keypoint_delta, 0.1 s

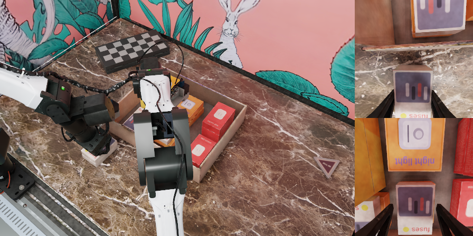R -30 767 616, 17 96 23, 82 -1 -58, 75. L -226 774 555, 17 96 23, 79 1 -61, 57. Camera 813, 0 76 65, 100 0 0

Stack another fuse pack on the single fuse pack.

R500500500496500502504500497 L500500500495500504505501495
